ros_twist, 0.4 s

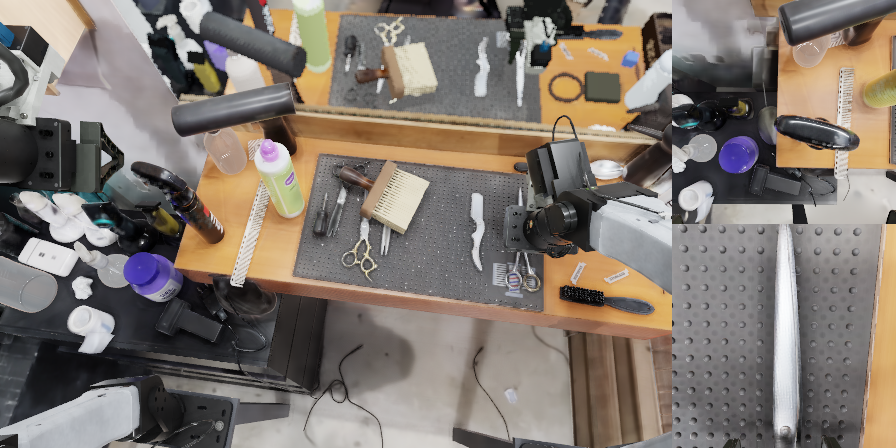R 349 -226 25, 26 -1 -97, -2 -100 0, 38. L 270 355 323, 49 2 -87, 1 -100 -1, 92. Camera 55 5 714, 38 12 -92, 13 -99 -7

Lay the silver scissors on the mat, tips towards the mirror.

right_twist: {linear: {x: 0.000, y: -0.001, z: 0.001}, angular: {x: 0.00, y: 0.00, z: 0.00}}
right_gripper: {position: 0.038}
left_twist: {linear: {x: 0.000, y: 0.000, z: 0.000}, angular: {x: 0.00, y: 0.00, z: 0.00}}
left_gripper: {position: 0.092}
